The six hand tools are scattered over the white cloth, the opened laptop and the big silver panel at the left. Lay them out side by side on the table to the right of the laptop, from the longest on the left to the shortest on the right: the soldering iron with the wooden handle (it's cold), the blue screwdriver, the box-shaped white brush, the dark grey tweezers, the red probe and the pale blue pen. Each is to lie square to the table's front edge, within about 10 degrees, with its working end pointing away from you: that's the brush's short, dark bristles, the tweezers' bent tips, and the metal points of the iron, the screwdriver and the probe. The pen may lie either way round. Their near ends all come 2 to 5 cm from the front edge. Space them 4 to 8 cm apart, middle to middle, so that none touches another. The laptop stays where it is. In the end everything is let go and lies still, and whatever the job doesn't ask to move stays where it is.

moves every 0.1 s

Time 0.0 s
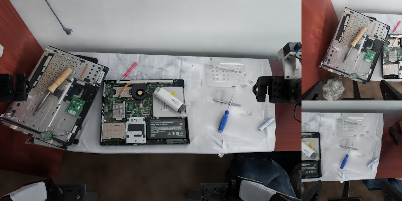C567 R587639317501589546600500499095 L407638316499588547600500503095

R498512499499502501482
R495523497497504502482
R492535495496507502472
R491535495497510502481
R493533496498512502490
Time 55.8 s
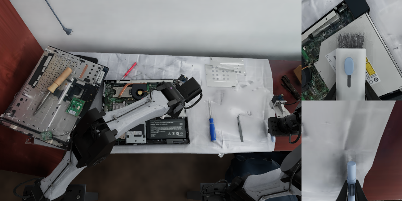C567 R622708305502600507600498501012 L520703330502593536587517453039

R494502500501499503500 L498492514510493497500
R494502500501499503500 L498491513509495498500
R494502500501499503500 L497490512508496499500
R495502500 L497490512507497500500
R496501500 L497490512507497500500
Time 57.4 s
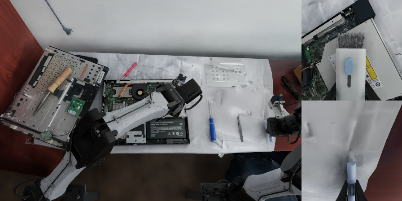C567 R620709306499600508600501502012 L520703331501592540589517458039

R500506502 L496494511505498499500
R500507503 L497495509504498500500
R501504503501499499520 L497495508503499500517
R501501504502499499520 L497494507503499499517
R501500504502499499512 L498494507503499499511
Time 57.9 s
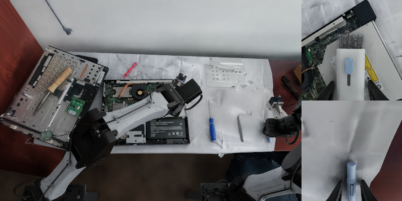C567 R620711305499600508600501502031 L520703332501591542589518459055

R501499504 L497495506503499499500
R501499503 L497495506
R501499503 L496495505
R500486502 L497482503
R500472502 L497470501
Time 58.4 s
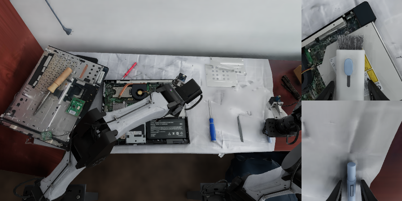C567 R620711305498600507600502502031 L520703332501591542589518459056

R489456504500503500518 L494454501501500500495
R479442508501506500518 L493439501500502500495
R468446509501508500524 L484445506499503500494
R459457506499509502516 L475459509496503502494
R457468502497510503509 L466475513493503504494
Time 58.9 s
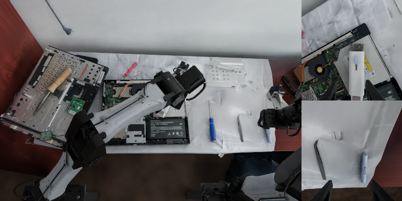C567 R611695309497600508600503500063 L518685335504590543589516458047

R470476501497509502500 L472487512493503504494
R471476504499508501500 L471495514493504503494
R469475506500508501500 L470503516492505503494
R461473509500507500500 L466503521491505502494
R471476508501506500500 L472501519493504501495
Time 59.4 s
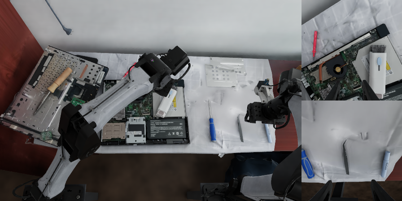C567 R596690311494600503600506496063 L507682343502593537589515457036

R471477507501507500500 L475504520494504500500
R468478507500507500500 L476511519493505500500
R461476509500506500500 L473516523492506500500
R470479508501505499500 L478515520493505500500
R471482507500507499500 L476519522493504499500
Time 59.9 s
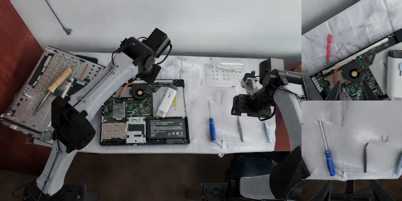C567 R583685315493600502600507494063 L497681352504594533588512455035

R468484506499507499500 L477522521492505499500
R460483509499507499500 L475524524492506498500
R470487508499506499500 L480522520493505499500
R471489508498508499500 L479525519493506499500
R468489508498508499500 L481526519494507498500
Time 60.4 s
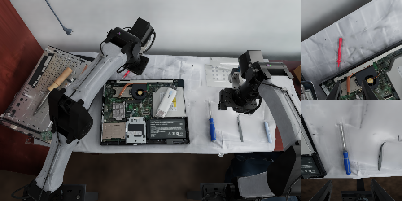C567 R570682318493600499599507490063 L488686361506596528588508452035

R461487510498508499500 L478529523493508497500
R469489507499506499500 L481526519494506497500
R470490507499508499500 L485528518495506497500
R468491507498509498500 L490531512495507497500
R460491510498510498500 L493534515496507497500
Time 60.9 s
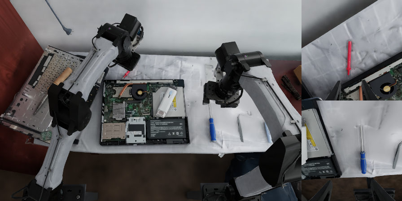C567 R556680322493600496599507486063 L481693368510597523585504448035

R469492508499508498500 L496530514497506497500
R470494507499510498500 L497529513498504497500
R468494507499511497500 L500528511499503497500
R461495510499511497500 L503529510500503498500
R469496507500509497500 L502529508498502498500
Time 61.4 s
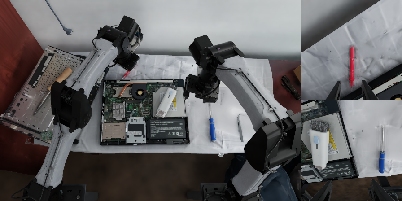C567 R540680326493600494598506479063 L481699372512597522584502446035

R471499507499511497500 L500525505498502499500
R470500508499513497500 L500520503498502499500
R462503512499514497500 L500514503
R469502507499511497500 L499512503
R476508505499510497500 L499512502
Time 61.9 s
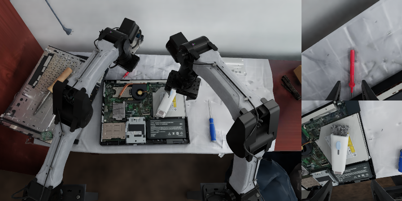C567 R527682330494599492595503469063 L481702372512597522584502446035

R482511504500510497500 L499512501498502499500
R483514506500510497500 L499512501498502499500
R482513508501508498500 L499512501498502499500
R485507508503506499500 L499512501498502499500
R490505508504504499500 L499512501498502499500
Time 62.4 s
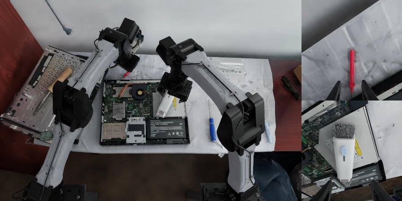C567 R522689330496599488592499461063 L482702372512597522583502445035

R493504507504503500500 L498512501
R494507507503502499500 L498511501
R496509505503502499500 L497509501
R497512503 L498506500
R497511503 L499504500
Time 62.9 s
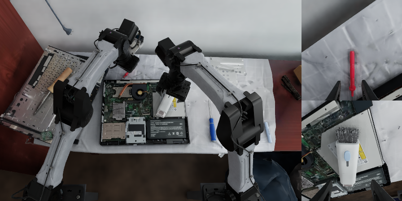C567 R521692332495599490592500460063 L481704373513597521583501444035

R496509504 L499504500
R496507504 L499504500
R497506502 L499504500
R498504501 L499504500
R498503501 L499504500
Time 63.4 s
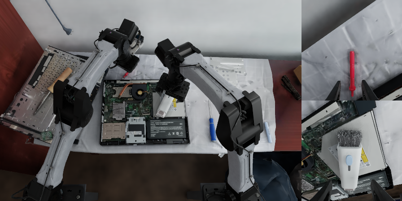C567 R521693332494599491591501460063 L481704373513597521583501444035

R498502501 L499504500
R498502501 L499503500
R498502500 L499502500
R498502501 L499502500
R498502501 L499502500
R499501501 L499502500
R499501501 L499502500
R498501501 L498502500
L498502500
L499502500
L499502500
L499502500
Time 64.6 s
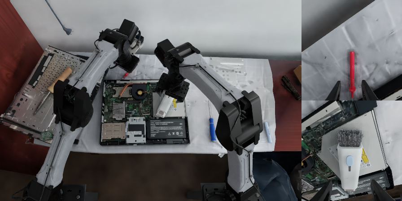C567 R520694332495599491591501459063 L482705373513597521583501444035

L499502500
R500500502 L499502500
R501499503 L499502500
R501499503 L499502500
R501499502
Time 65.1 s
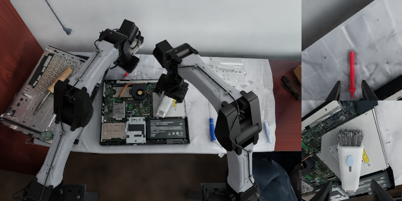C567 R520694332496600491591500459063 L481705373513597520583501444035

R501499502
R501499502
R500506501 L499509499
R499513500 L500518497499499500500
R499519499 L501519498
R499522498500501499500 L502508502
R499519500 L504504505503499499500
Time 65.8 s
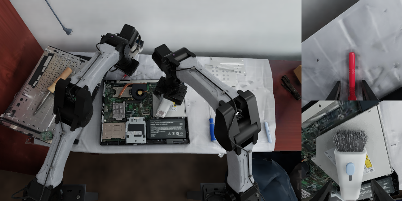C567 R520699331496600491591500459063 L481711372512597519583500444035

R499517501 L503507503
R499513501 L502509502
R500511501 L502511501
R500507501501500500495 L502511500499499500495
R501505501500500500495 L501511498499499500495
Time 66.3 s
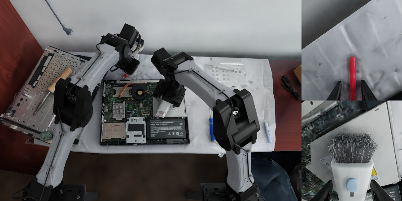C567 R519703332496600492591501458060 L482711374513597522583501444032

R501503500500500499494 L501511497498499500494
R502502499500500499494 L501510496498499500494
R502501499500500499494 L501510496498499500494
R502501499500500499494 L500511495497499501494
R502501499500500499494 L500511494497499501494
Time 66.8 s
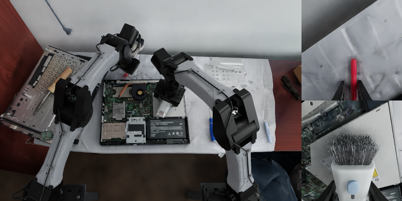C567 R519704332496600492591500458050 L482710375514596523583501444022

R502501499500500499494 L500510493497499501494
R502501499500500499494 L500511493496499501494
R502501499500500499494 L500511493496499501494
R501501499500500500494 L501510492496499500494
R501500500500500500494 L501511492496499500495
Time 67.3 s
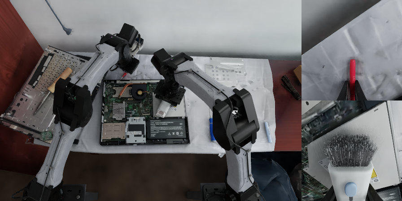C567 R519704332496600491590500457040 L481710375514596524583502444011

R500499500500500500494 L502511491496499500495
R500499500500500500494 L502511491496500501500
R500498500500500500494 L503511491496500501500
R500499500500500500495 L503511491496500501500
R500498500500500500495 L502511490496500501500
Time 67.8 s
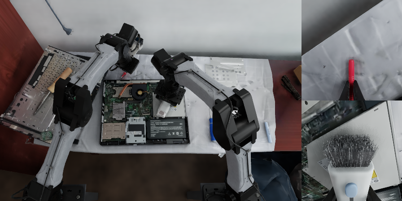C567 R519704332496600491590500457037 L481710375514596524583502444008

R500488500500499500507 L502511491496500501500
R500478500 L502511491496500501500
R511471497500497500500 L503511490496500501500
R521467494501494501500 L503511490496500501500
R535468489501491501500 L502502491496500501500
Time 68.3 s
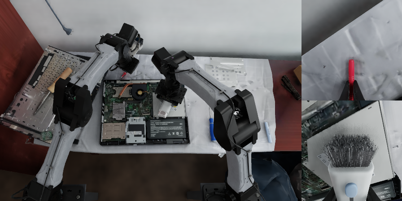C567 R521701330498599490592498460037 L481710375514596524583502444008

R544465487502488501500 L502494491496500501500
R547466489503487501500 L502485491496500501500
R547471489503486501500 L505474486496503501500
R545476487502486501500 L508465482498507500500
R546479486502486501500 L510462477498510501500
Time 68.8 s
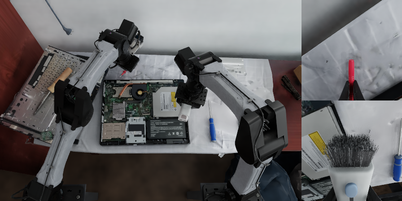C567 R539694324499600490596498471037 L481706374513597520582501443008

R532482491502489502500 L508469480498509501500
R532484491502489502500 L513460476500512500500
R534485490502489502500 L518455473501515499500
R543486487502489502500 L520453467501517500500
R532485492503492502500 L517459473501514499500
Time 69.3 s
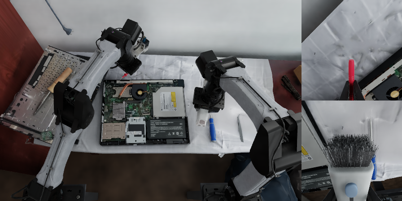C567 R553691319499599489598499480037 L485700366514598515573500432008

R531488492504492502500 L516464471501514499500
R533492490503491501500 L515468468501515499500
R541495486502491501500 L517468463501517500500
R531492493503493501500 L516467474503514498500
R529498495504492502500 L520466475504515497500
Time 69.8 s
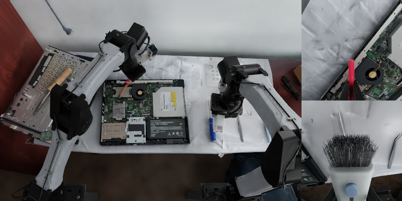C567 R566692314500599489599498485037 L490694356516598510560499420008

R529504495504492502500 L518469472503516497500
R535510491503492502500 L518472467502518498500
R533517494504490502500 L522471463503520498500
R525524498505486502500 L526470459504523497500
R516521502506486502500 L523472465504519497500
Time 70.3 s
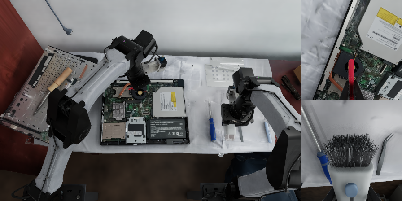C567 R577701308500599486600499493037 L495691343517598505541498409008

R509518507506489502500 L523473465504520496500
R505517511506492502500 L523476464503521496500
R503514510505494502500 L517479468502518497500
R503509507504496501500 L520480465503520496500
R503502506503498501500 L521482461503521496500
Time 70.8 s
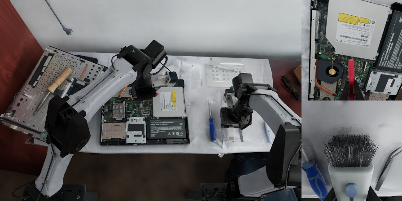C567 R579707309501599489600500502037 L502689331518598501519497402008

R502498506503499501500 L517482467502518496500
R502497504 L521484466503520495500
R502497503 L521487464503521495500
R502497502 L516488468502518496500
R502497502 L519492467502519495500
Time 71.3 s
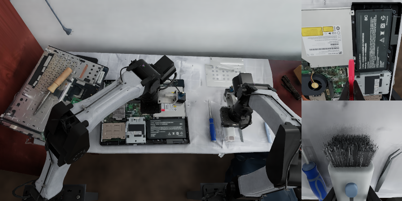C567 R579707310501600490600499502037 L508691319518598496496496400008

R502497502 L520497467502520494500
R502497502 L516498471502517495500
R502497502 L515501476502516494500
R501497502 L514501483503514493500
R500497502 L511502485503512494500
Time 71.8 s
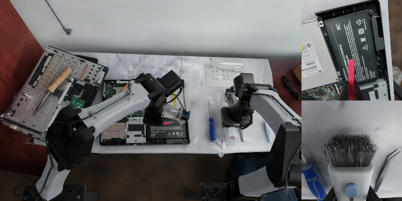C567 R580707310501600490600500502037 L511699310518598491477495403008

R499497502 L510500488503510494500
R499497502 L511494489503508494500
R499497502 L509493491502506494500
R499497502 L508492493502505495500
R499498502 L506493493501504496500
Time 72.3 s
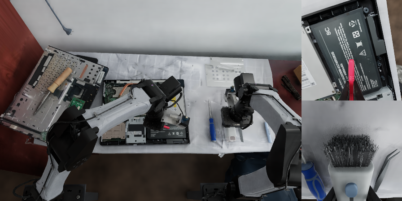C567 R580707310501600490600500502037 L513703309520598491471497404008

R499498502 L506494493501503496500
R499498502 L505496492501503497500
R499498502 L504498492500503497500
R499498502 L504495492500503497500
R499498502 L504493492500502497500
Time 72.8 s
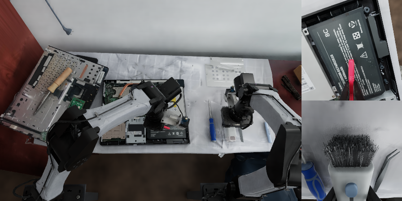C567 R580707310501600490600500502037 L513705309521597491469498405008

R499498502 L504493492500502498500
R499498502 L503493492
R499498502 L503493492
R500498502 L502493492
R500498501 L503493492
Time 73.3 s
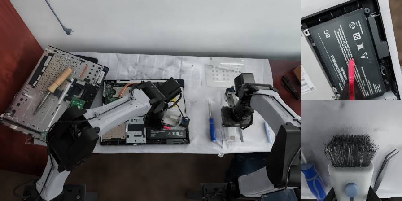C567 R580707310501600491600500502037 L513705309521597492469499405008

L502493492
L502493492
L502493492
L502493492
L502493492
L502493492
L502493492
R498501501 L503495491
R497503501 L504496490
R495505501 L504498492500502499500
R494507501 L503499495
R495508500 L502501497
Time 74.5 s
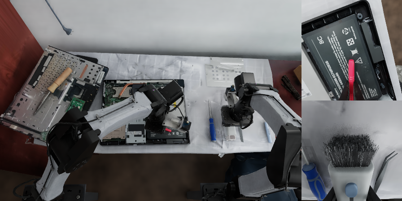C567 R580707311500600493600500502037 L514705306522597491467499406008

R495510499 L501502497
R496510497498501500519 L501502497500500499520
R496510495498501500519 L501502497499500499520
R497510494497500500512 L501502499500500499512
R497509493496500500500 L501502501
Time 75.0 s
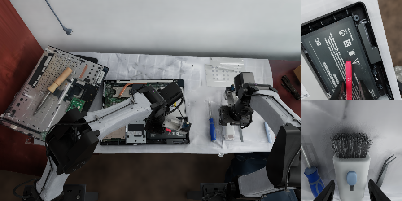C567 R579707312500600495600500502055 L515705305522597491466499406027

R497509493496500500500 L501502501
R497509493496500500500 L501502501
R497496493496500500500 L499489501
R497483494496500500500 L498475502
R493464494498497501495 L484460507501494503519
R489449495500494501495 L472445513503489505519
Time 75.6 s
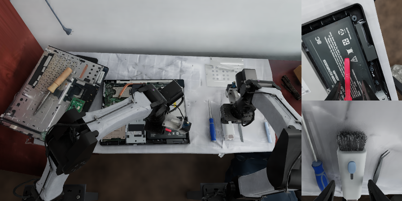C567 R579700313500600495600500503053 L514701305521597490467498406040

R481454490501489502494 L462446515504485507515
R476467485499485502494 L453454519505481508505
R474480481497483502494 L449465519504480510500
R482490484495488501494 L461479513502485509500
R481491489498488501494 L461483513502485509500
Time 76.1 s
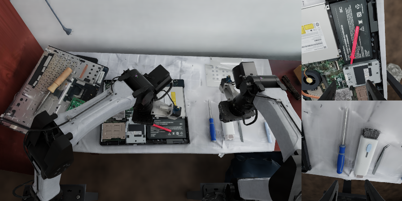C567 R571688311498600499598502518043 L501688311516599498484500401050

R479490491500486501494 L459482514503483509500
R475489491501484502494 L454478517504481509500
R472489492502482502495 L449476518505480509500
R472490492502482502500 L448479517504479509500
R473493492501482502500 L450483514503480509500
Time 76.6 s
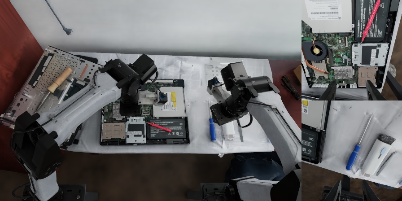C567 R562683309496600503592502538035 L487682318508600504504504400050

R472494492501482502500 L449485514503480510500
R471494493502482503500 L448486513503479511500
R472495494502483503500 L451486512503481510500
R471496494502483503500 L450486513503480510500
R470497495503482503500 L449485513504479510500
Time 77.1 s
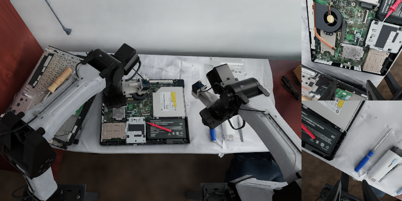C567 R551681307493600504582504558035 L472679324498600508525508404050

R471498495503483503500 L452485513504480509500
R469499496503482503500 L451484513504480509500
R467500498504482504500 L450484514504479510500
R468500499504483504500 L454483514505481509500
R466504499504483504500 L453483515505480509500
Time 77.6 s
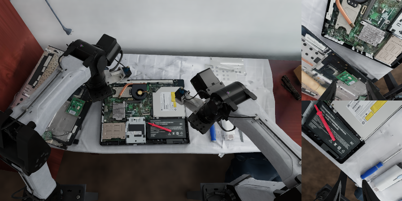C567 R540680304488599506567503574035 L456677330488599509545513412050

R464506499504482504500 L452485515504480510500
R465508499503483504500 L454486514504481510500
R463513500503482504500 L452490515503480511500
R461518501503482504500 L451495515502480511500
R463519500503483504500 L454498514501481511500
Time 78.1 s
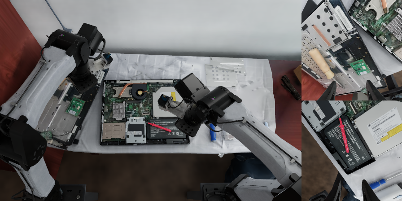C567 R528681303482598508549502587035 L441673336479597510562521425050

R465529501503484504500 L451499514501480511500
R468538502503486504500 L451499515501480512500
R472542502502487503500 L453499514501481511500
R477540503501491503500 L456504513501483511500
R481533505501494503500 L462507510500486510500
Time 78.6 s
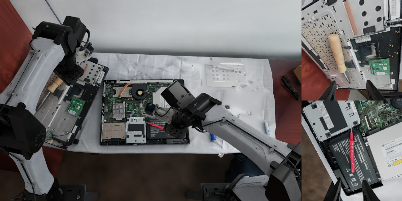C567 R519692304478597508536500593035 L427675342469595506575528439050

R485529505501496502500 L467508509500488509500
R488525502500497501500 L473506509501490507500
R492520499 L479507508501492506500
R494515497 L484507508502495505500
R496513496 L487509507501496505500
